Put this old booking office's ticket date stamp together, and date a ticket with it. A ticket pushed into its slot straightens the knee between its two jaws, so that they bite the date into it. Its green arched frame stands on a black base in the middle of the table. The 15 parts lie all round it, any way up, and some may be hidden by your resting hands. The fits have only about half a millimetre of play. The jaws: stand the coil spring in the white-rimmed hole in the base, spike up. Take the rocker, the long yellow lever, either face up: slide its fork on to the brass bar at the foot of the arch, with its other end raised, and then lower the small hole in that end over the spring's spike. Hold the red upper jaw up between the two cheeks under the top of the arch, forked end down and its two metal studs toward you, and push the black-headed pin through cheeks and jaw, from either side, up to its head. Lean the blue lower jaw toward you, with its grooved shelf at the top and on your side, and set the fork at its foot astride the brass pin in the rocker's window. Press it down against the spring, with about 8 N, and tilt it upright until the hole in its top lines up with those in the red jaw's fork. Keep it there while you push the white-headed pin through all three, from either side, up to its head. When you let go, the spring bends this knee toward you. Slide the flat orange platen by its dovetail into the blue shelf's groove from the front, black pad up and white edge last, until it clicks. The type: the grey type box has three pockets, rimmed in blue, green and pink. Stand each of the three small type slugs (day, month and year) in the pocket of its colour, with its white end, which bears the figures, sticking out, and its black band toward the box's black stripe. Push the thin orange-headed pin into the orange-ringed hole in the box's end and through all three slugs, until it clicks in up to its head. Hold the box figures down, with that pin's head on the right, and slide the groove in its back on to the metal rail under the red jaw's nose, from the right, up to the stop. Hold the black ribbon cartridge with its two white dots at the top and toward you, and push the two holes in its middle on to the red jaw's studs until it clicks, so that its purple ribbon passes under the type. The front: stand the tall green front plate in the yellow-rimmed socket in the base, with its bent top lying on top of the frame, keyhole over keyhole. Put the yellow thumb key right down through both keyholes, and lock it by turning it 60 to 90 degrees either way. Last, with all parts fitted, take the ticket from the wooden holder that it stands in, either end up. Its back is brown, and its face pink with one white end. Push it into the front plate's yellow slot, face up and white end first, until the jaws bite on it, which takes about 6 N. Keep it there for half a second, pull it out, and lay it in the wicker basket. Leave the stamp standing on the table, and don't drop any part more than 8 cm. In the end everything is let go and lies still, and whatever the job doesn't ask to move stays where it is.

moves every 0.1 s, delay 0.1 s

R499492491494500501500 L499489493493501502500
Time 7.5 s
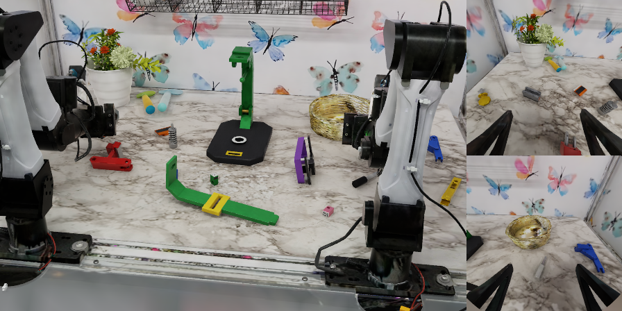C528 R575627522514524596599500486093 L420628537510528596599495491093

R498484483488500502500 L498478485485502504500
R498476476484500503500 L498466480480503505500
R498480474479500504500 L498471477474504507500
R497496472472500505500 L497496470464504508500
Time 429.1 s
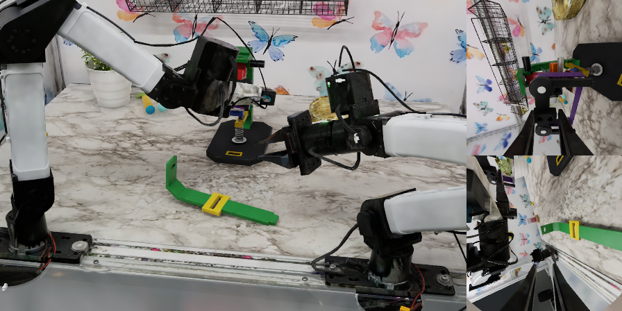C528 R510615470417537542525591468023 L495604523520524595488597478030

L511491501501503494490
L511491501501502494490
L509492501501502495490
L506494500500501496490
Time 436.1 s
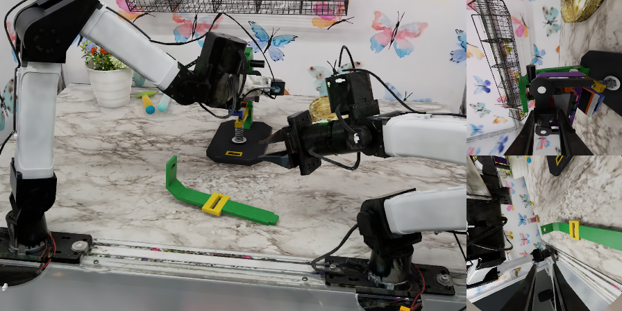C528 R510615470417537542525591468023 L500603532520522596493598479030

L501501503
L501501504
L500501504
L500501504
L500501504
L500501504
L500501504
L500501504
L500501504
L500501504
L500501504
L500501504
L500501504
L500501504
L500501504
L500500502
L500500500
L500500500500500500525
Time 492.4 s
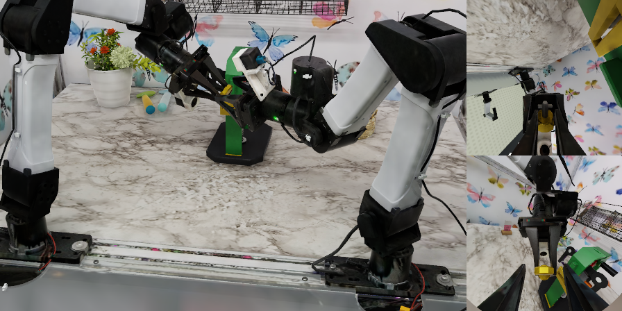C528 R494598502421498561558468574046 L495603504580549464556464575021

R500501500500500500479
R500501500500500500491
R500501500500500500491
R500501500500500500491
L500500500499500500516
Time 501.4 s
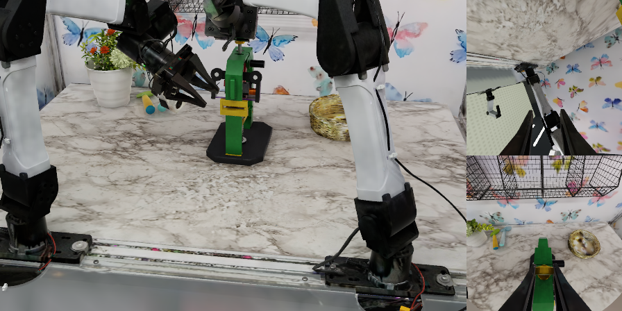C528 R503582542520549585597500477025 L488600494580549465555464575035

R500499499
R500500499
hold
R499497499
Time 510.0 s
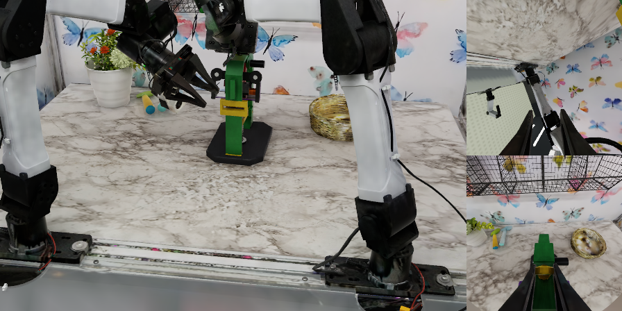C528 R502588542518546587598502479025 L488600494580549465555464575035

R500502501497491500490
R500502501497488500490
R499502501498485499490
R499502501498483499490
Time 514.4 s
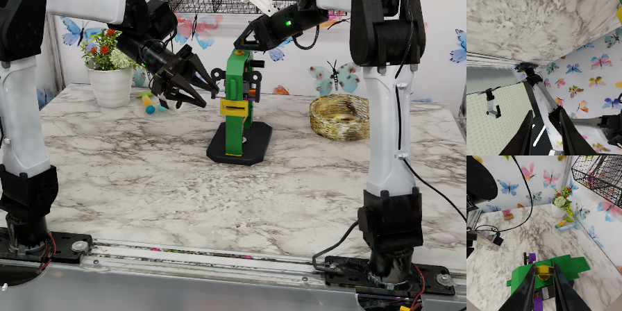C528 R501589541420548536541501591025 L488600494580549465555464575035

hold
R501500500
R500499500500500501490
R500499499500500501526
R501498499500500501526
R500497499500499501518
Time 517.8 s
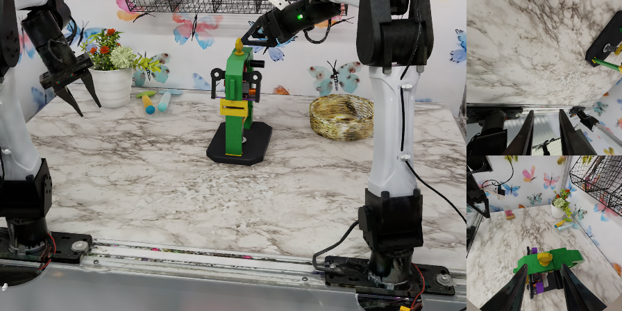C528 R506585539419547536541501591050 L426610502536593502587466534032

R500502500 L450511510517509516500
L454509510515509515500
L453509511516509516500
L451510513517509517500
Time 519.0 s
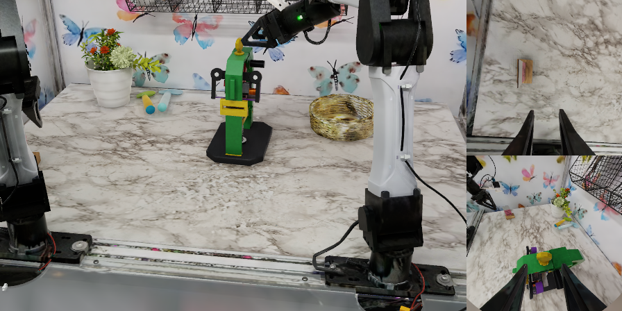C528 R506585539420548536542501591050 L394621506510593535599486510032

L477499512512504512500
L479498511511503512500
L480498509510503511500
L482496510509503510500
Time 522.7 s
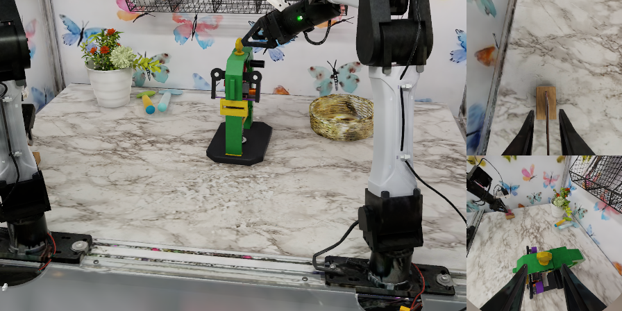C528 R506585539420548536542501591050 L383636518498586551600501502032

L503507504
L503506503
L503504502
L503504502
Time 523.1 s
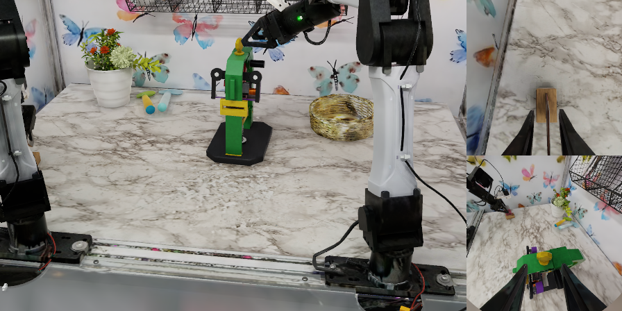C528 R506585539420548536542501591050 L383637519498586551600502502032

L503504501
L503504501
L502504501
L501502501
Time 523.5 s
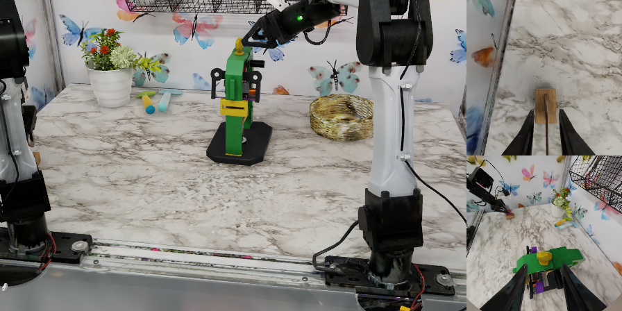C528 R506585539420548536542501591050 L384637519498586551600501502032

hold
hold
hold
L500499500500500500468
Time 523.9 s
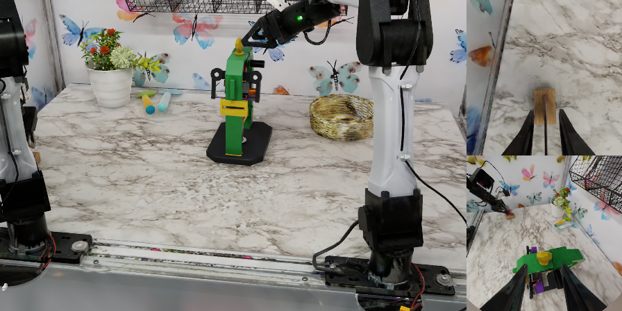C528 R506585539420548536542501591050 L384638519498586550600501502032

L500499500500500500468
L500499500500500500488
hold
hold
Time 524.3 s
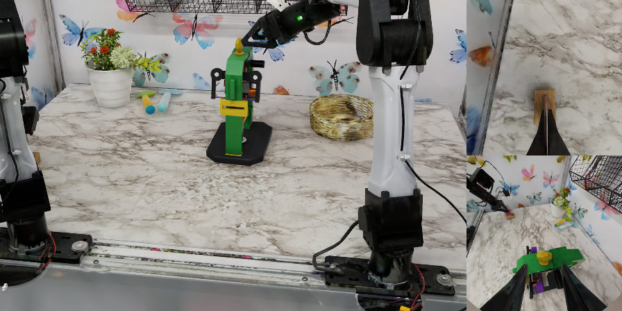C528 R506585539420548536542501591050 L384638519499586550600501502001

hold
L500497501
L500494501
L500489500
L500483501
L500479501
L500477501
L500482500
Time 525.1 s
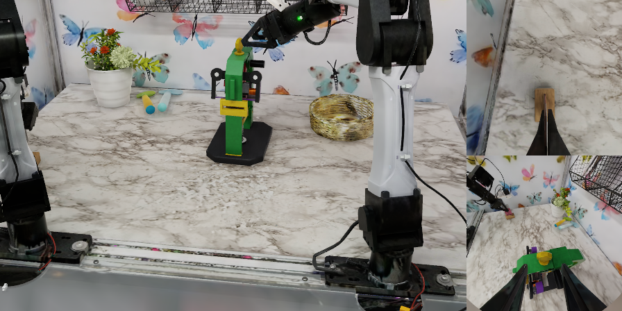C528 R506585539420548536542501591050 L384635519499587550600500502001

L500488499
L500492499
L500493500
L499492501
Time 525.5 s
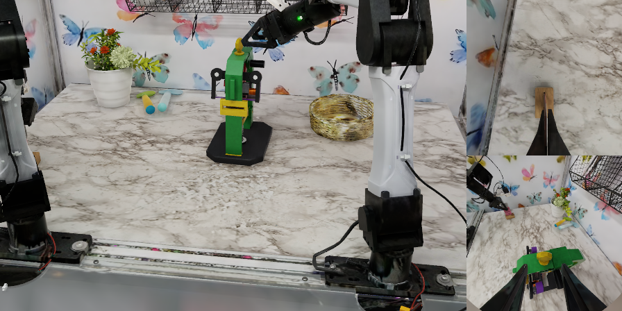C528 R506585539420548536542501591050 L384633519499587549600500502001

L499492502
L499492502
L499494502
L500498501
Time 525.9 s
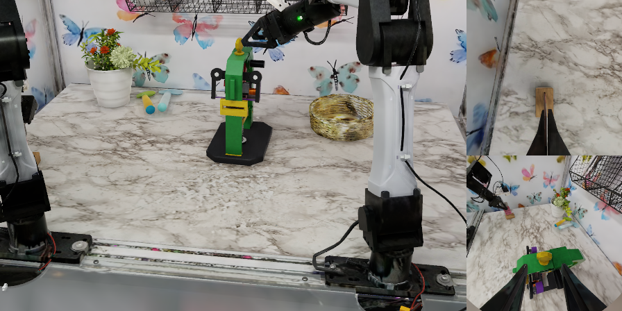C528 R506585539420548536542501591050 L384631519499587550600501502001

hold
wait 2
R502500497504499499500 L510495501500501499500
R503500494508497499500 L520488503499501498500
R504498488515495499500 L532484503498501491500
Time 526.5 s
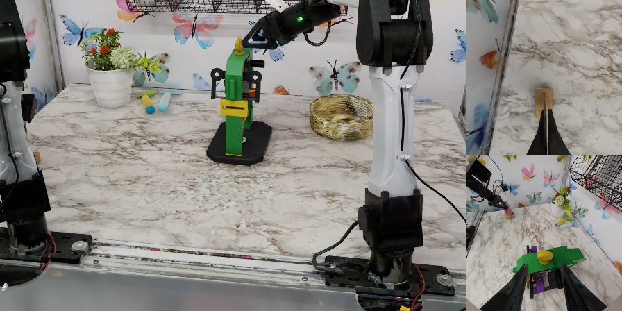C528 R506587538420548535541502591050 L386631519499587550600500501001

R505491485523493499500 L538482502496501484500
R504485491522494500500 L527490498495499485500
R503482492524493500500 L534494494494500482500
R503485492525493500500 L541497493492501480500
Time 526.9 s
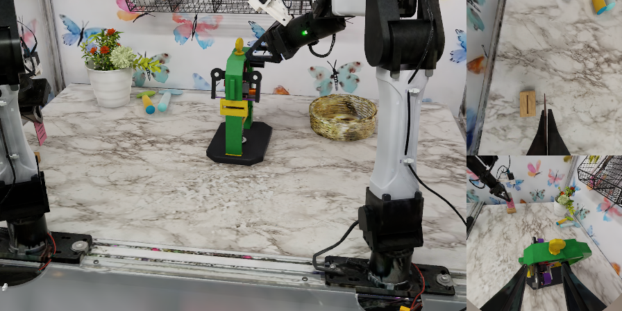C528 R508589533419546537537491592050 L394624522508586550600491499001

R503492489522493500500 L542497494493502481500
R503491488522493500493 L544494495494501481500
R503489489524492500493 L545495494493501480500
R503490487523492500500 L547495494493501480500
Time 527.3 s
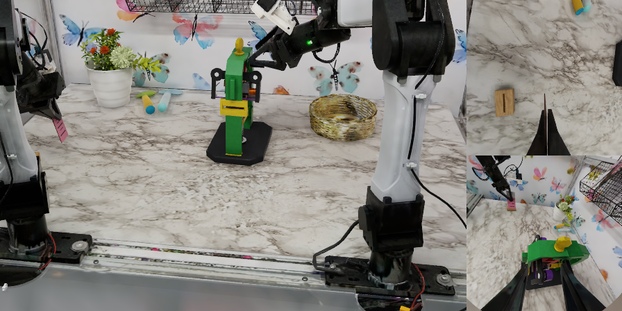C528 R509590528418541540532476592046 L406622520523586545597476498001

R503491486524492500500 L548492494494501480500
R502492485524492500500 L549492494494500480500
R502493484524493500500 L549491494494500480500
R502493485524493499492 L549490493494500480500
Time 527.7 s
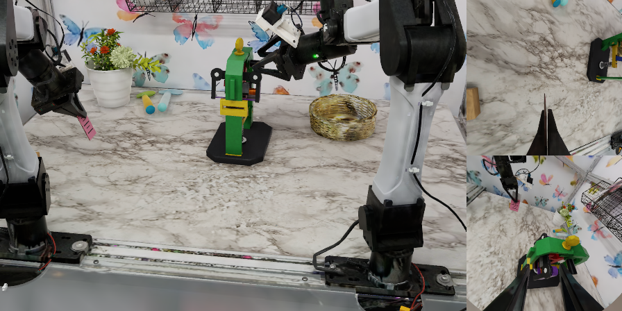C528 R510592523416535541526461588044 L420620519538584539591460497001

R502493485524493499492 L548490494495500481500
R502493485524493499500 L548490494495500481500
R502495484523493500500 L548491494495500481500
R502496484523492500500 L548493493495500481500
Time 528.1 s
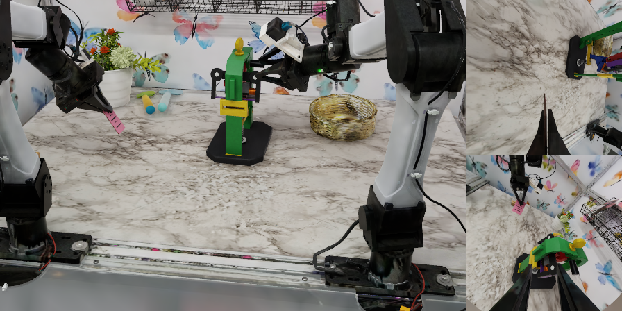C528 R511594517414529541521447582036 L435617517552578535584445498001

R502496484523492499500 L547495492494500481500
R501496484524493499493 L547495492494500481500
R500496484524493499493 L547493494494500481500
R500496484524493499500 L547493494495500481500
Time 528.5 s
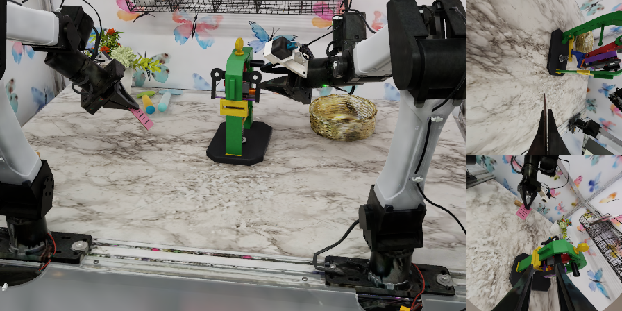C528 R512597511411523540516434573031 L450615515564570530574433500001

R500496486524493499500 L547492494495500480500
R500497485524493499500 L547491494495500480500
R500497486523493499500 L545490494496500480500
R500497486524493499500 L546488495496501479500
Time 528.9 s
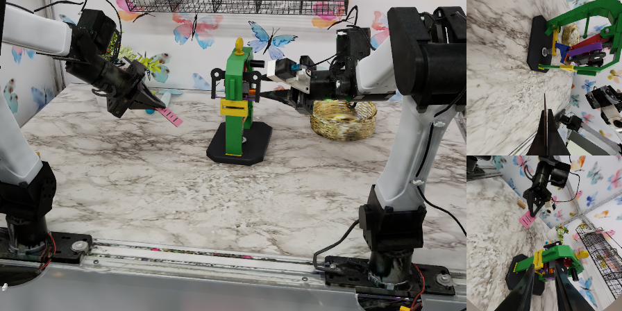C528 R512599505409518538511422562030 L464613512575560526562421503001

R499497486525493499500 L546489494495501478500
R499497487523493499500 L540490496496501481500
R497496487525492499500 L539490495495501480500
R495496487526492499500 L538489495495501479500
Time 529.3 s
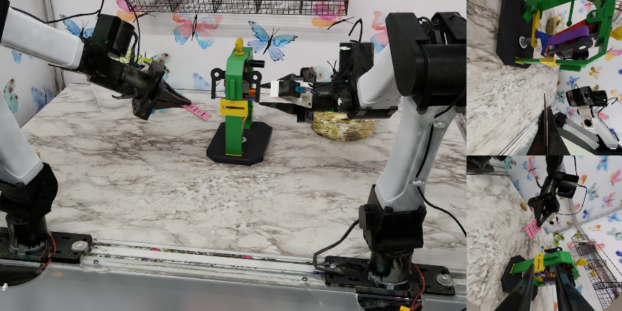C528 R512601501407512535506412547030 L477610509585547523547412506001

R496497490521494499500 L529491496496501482500
R496499493518494499500 L526490495497501482500
R497498496516495499500 L523488495498501482500
R497500497514496499500 L521490494498502484500
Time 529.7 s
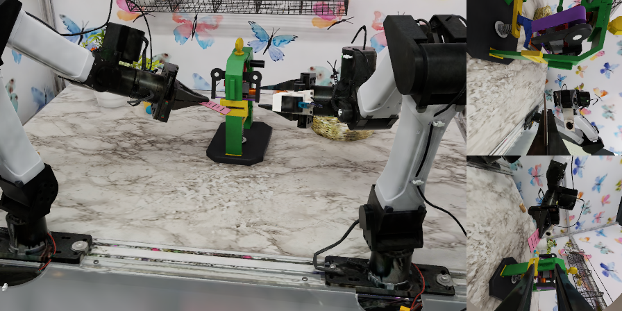C528 R511601498405507531503405531030 L486608508592534521532406511001

R497502497511497499500 L518491494498502484500
R496501498508498499500 L514490494498502484500
R496502499506498500500 L512491492498502485500
R496502499505498500500 L509492493499502488500
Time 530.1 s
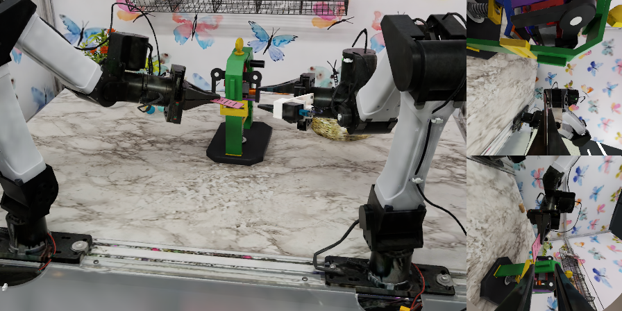C528 R511601497405504529502402522030 L492606506596522519519403514001

R497503499503499500500 L507491493500502488500
R497502499 L506492492499502487500
R497501499 L504497493499502490500
R497501499 L502497492499502492500
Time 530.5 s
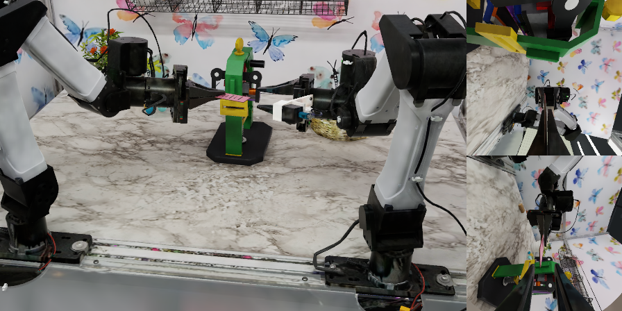C528 R510601497404504529502402520030 L494604505598512518509402516001

R498502500 L500494492501501494500
R499502501 L500496493501501495500
R500502501 L499500494501501497500
L499500496
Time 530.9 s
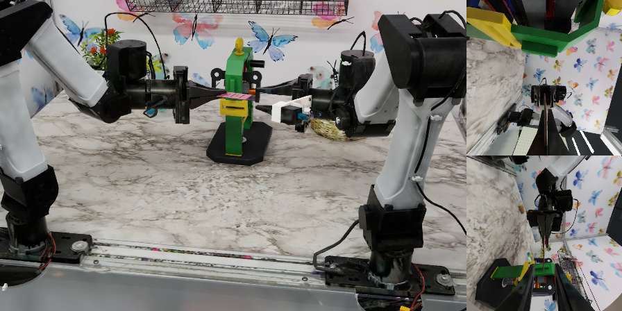C528 R510601496404503528502402519030 L495602504598507517504402517001

L498502496
L498503496
L498504496
L499503497
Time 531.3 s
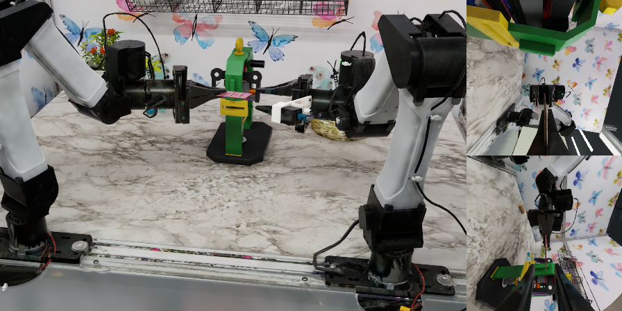C528 R510601496404503528502402519030 L495602503598506517503401517001

hold
hold
L500502500
L500503500
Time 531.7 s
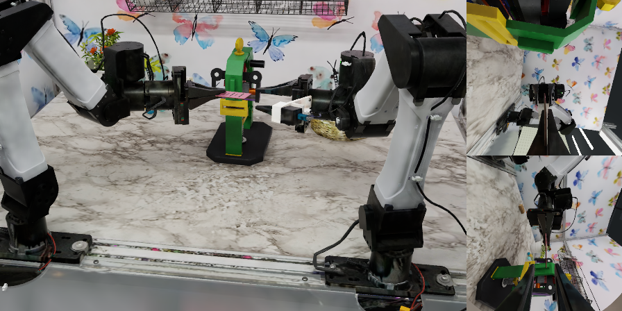C528 R510601496404503528502402519030 L494601503598505517502401515001

L500504500
L500503500
L500502500
hold
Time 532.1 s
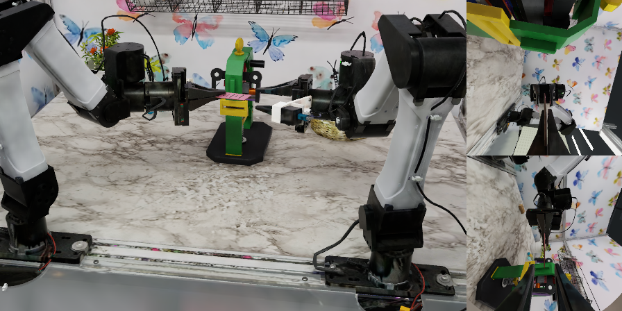C528 R510601496404503528502402519030 L494602503598505517502401516001

hold
R496500502
R492500504
R489500505
R489498507
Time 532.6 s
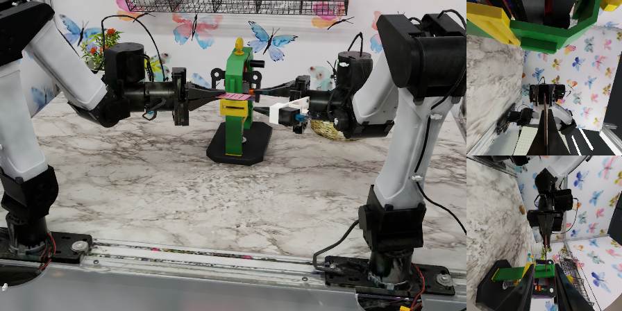C528 R508603496404504527501402520030 L494602503598505517502401516001

R490495509
R491492510
R493491510503501501500
R493490510503501501500
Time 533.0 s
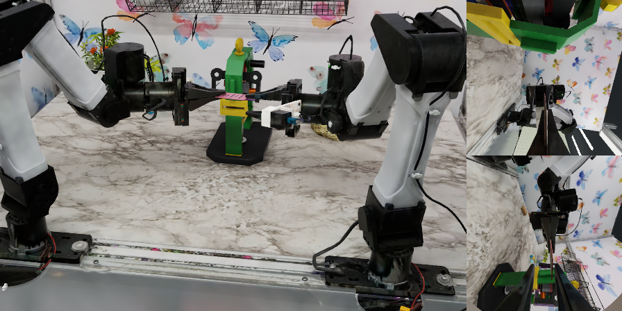C528 R505604496404505527501402521030 L494602503598505517502401516001

R492490509503501501500
R494490508
R494490508
R495491509
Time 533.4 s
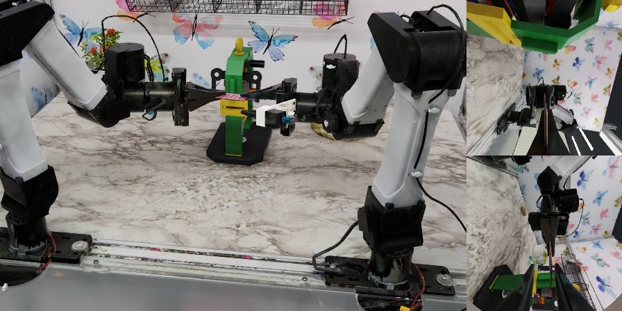C528 R502604497404505527500402520030 L494602503598505517503401516001

R495491508
R497491507
R499490507
R499490507
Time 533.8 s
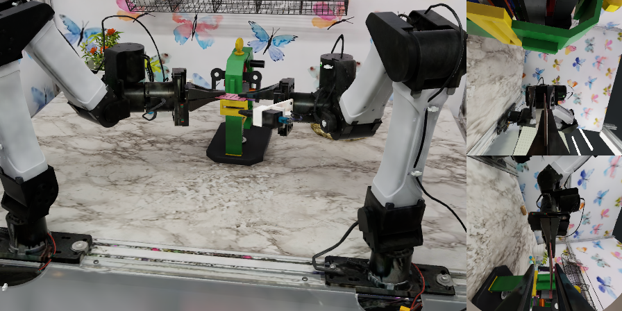C528 R501604497404505527500402520030 L494602503598506517503401516001

R499490506
R499492505
R500495503
R500498501
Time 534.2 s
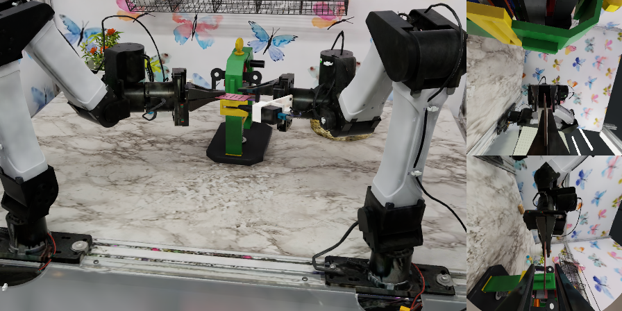C528 R501602499404504528501402518030 L494602503598506517503401516001

hold
hold
hold
R500500500500500500471
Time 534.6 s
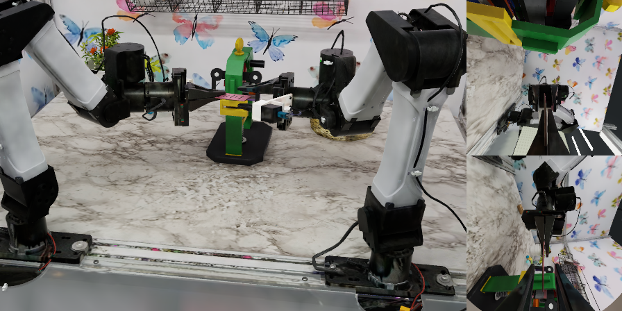C528 R501602499404504528501402518030 L494602503598506517503401516001

R500500500500500500471
R500500500500500500489
hold
hold
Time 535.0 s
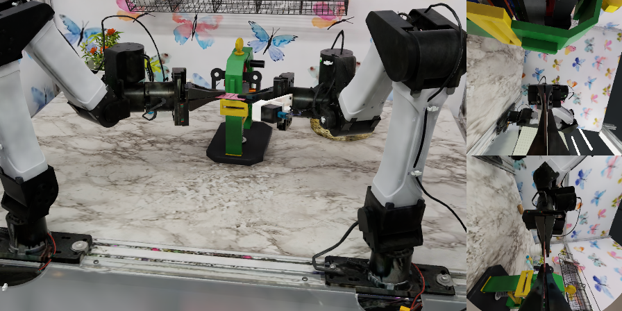C528 R501602499404504528501402518001 L494602503598505517502401517001

hold
L500500500501500500516
L500500500501500500516
L500500500500500500512
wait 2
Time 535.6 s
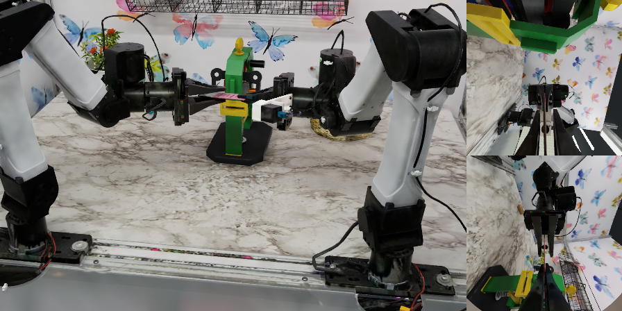C528 R501602499404504528502402519001 L494602503598505517503401515015

hold
L493500500
L486499499
L475499497
L470499496
L471501496
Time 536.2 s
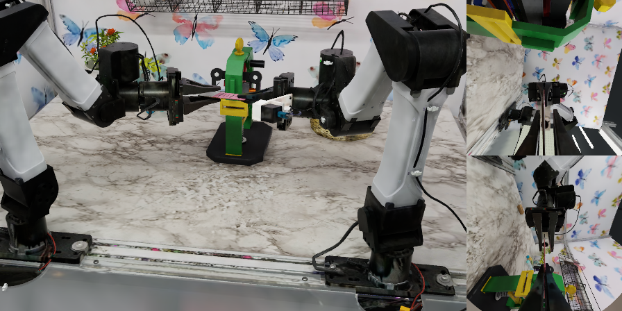C528 R501602499404504528502402519001 L490602502599505517502401515015

L481502496
L485504495
L486504496
L484503496
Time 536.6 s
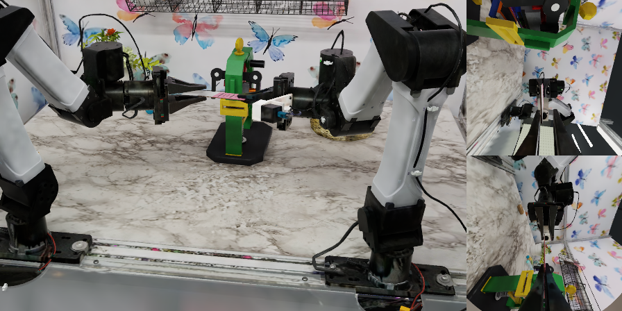C528 R501602499404504528502402519001 L485601501599504516502401515015

L485503497
L487503497
L488504498499500501500
L488504498
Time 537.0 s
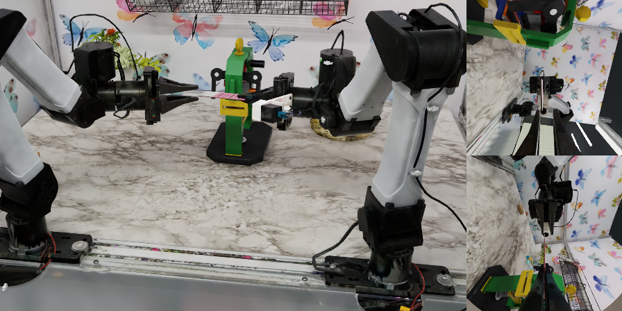C528 R501602499404504528502402519001 L481600500599504516502401515015

L489504498
L492504498
L494504499
L496504499
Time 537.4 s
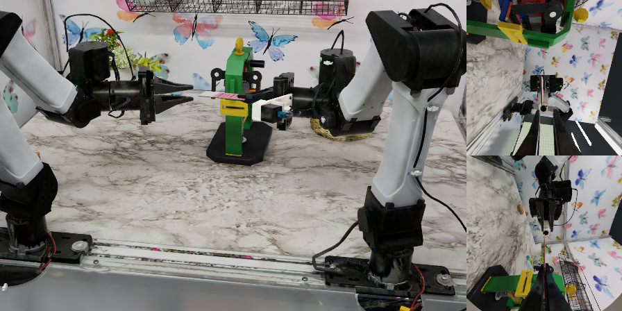C528 R501602499404504528502402519001 L479600500599504516502401515015

L496504500
L496504500
L496503500
L497502501
